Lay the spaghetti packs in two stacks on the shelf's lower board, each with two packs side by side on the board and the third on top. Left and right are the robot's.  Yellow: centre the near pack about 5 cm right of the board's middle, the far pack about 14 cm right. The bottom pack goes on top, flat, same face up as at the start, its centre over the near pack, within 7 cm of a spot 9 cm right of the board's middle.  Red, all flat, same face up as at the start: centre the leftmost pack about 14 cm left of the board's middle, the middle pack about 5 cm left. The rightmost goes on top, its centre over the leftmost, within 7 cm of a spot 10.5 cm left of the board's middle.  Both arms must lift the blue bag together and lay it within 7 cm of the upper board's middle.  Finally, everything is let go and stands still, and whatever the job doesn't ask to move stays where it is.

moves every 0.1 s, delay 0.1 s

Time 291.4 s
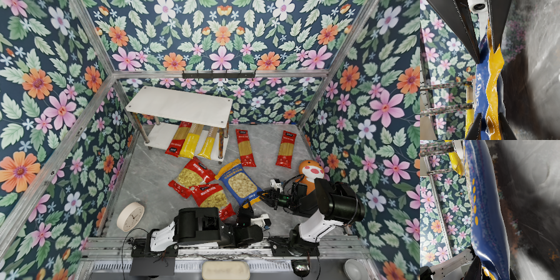C551 R559713335407520532513597479020 L544711327528519594496598482018

R502498505503500499490 L499508497499502502490
R502492504503501499490 L500502496499502503490
R502485503503501499490 L500495495499502503490
R503472501503501499490 L501482494499502503490
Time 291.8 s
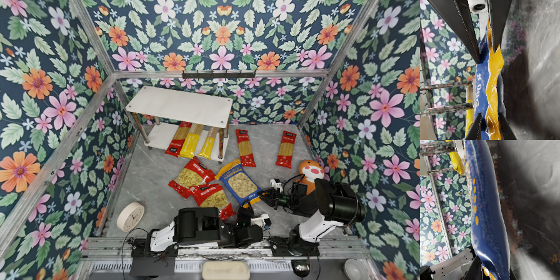C551 R559711335407519532513597480019 L545709327528518594497598482018

R504464499 L502473492499502503490
R505455497 L503464490500503504490
R505451495501500499490 L503460488501502505490
R506448493502500499490 L504457486502503506490
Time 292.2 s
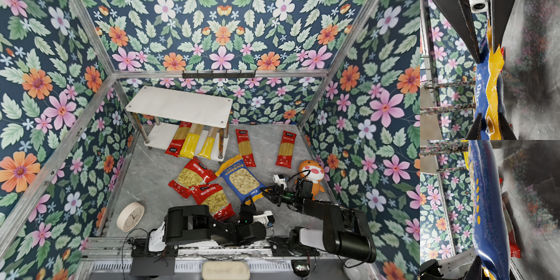C551 R560698335408518534513598483018 L545697327528517594499598483018

R506446492503500499490 L504456485504502506490
R504445491504500499490 L502455484504503506490
R501444490504500500490 L499454483505502506490
R494438487505500500490 L493449481506502507490
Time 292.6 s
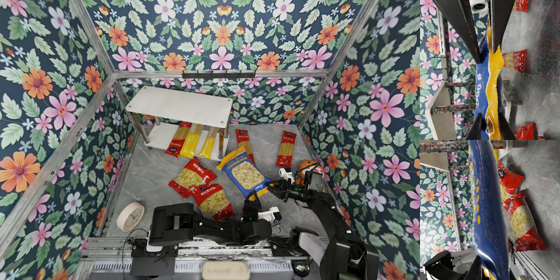C551 R561677333408518534514598488018 L546677325528512595500599487018

R489433487506500500490 L488444480507502507490
R484427487507500501490 L482438479507502507490
R481423489507500501490 L479435481508501507490
R480422492507501501490 L478434484508500507490
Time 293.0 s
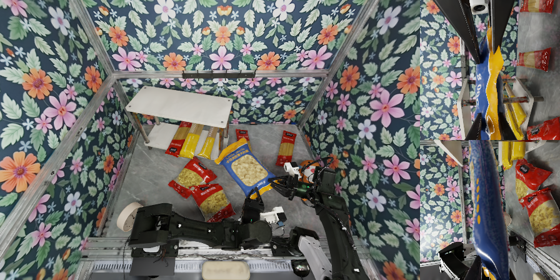C551 R557658328408515535514599494018 L543658320530507595500600493018

R480421495507501500490 L478433486508499507490
R480420496505502500490 L478432487506499508490
R480421496503502500490 L479432487504499508490
R479424497502503500490 L478434489502499508490
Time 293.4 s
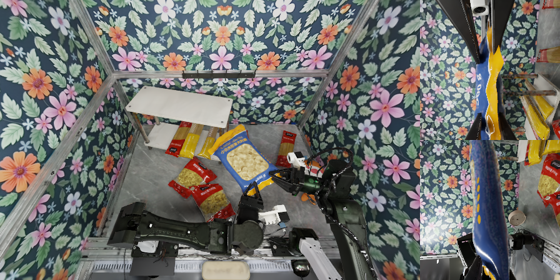C551 R550632322407513535514599501018 L536632314531500595500600500018

R479428499500504500490 L478438491501499508490
R470447518500508499490 L468457511501502508490
R461463536500511499490 L458473530501505508490
R454485556500514499490 L451494549501508508490
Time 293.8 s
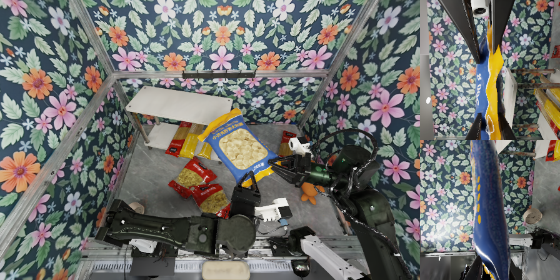C551 R541609320407512533514599503018 L526609312532499595501600501018

R453498568500517500490 L450506561501509509490
R454506571500519499490 L452514565501510509490
R456508570499520499490 L455515564501512509490
R458508569499520499490 L456514562501512508490
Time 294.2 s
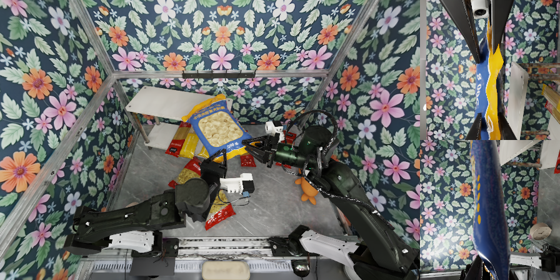C551 R523606337409512540514599501018 L508607331540499592501600501018

R458508567499519499490 L458514561500512508490
R460508565500519498490 L459514560500513507490
R460506564501519498490 L460512559500514507490
R460506564502519498490 L459512560501515506490
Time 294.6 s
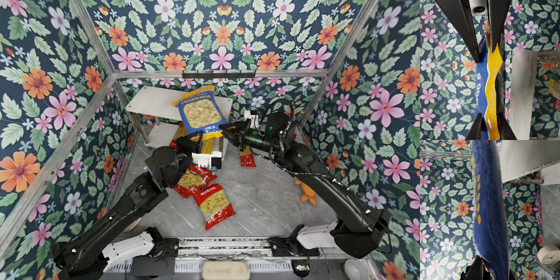C551 R506609356414513550514599497018 L490609351547501588499600500018

R460505565503519497490 L459511561502516505490
R461502564504519497490 L461508563503517504490
R462500564505520497490 L462502562505518504490
R469498558506520497490 L467500555505518503490
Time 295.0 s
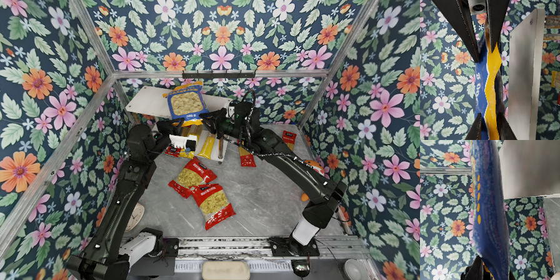C551 R489613375420516557514599491018 L473613372554504584499600496018

R471495550507518497490 L469500547506517503490
R480498537508515497490 L478502533507515503490
R486502529508513497490 L483506525507513503490
R495510520508511497490 L491513515507510503490
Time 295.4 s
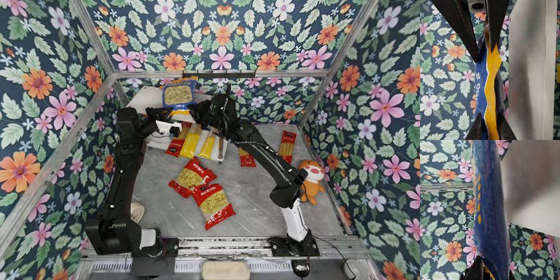C551 R477616389426518565514598489018 L461616388562505579499600495018

R499512516508510497490 L495515510507508503490
R501516511509508497490 L499519505508507503490
R504516508509508497490 L500520502508507502490
R508510505510507497490 L503513500510507502490
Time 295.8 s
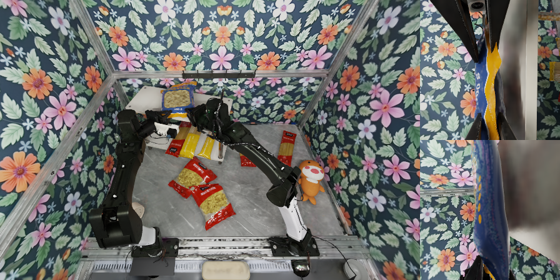C551 R474626393429520567514598486018 L458626391563508577499600491018

R508502504511507498490 L503505499511507502490
R509494503511507498490 L504497498511507502490
R508492503509506497490 L503495498509507502490
R508490503508506497490 L503494497508507502490
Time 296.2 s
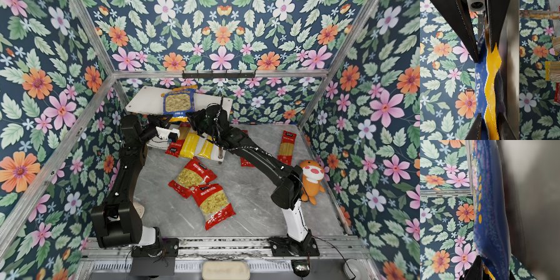C551 R474629393429518568513598488018 L458629392563506577498600494018

R508490503508506497490 L503493497508507502490
R508490502508506497490 L503493497508507502490
R508490502508506497490 L503494497508507502490
R508490503507506497490 L504494497508507502490
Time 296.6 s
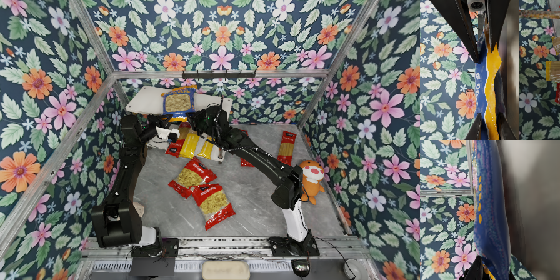C551 R474629393430517569513599490018 L458629392564505577498600495018

R507491503506505497490 L504494497507506501490
R506492502505503497490 L504495498505504502490
R506494502504502497490 L504497498504503502490
R505496502502502498490 L504498497503503502490
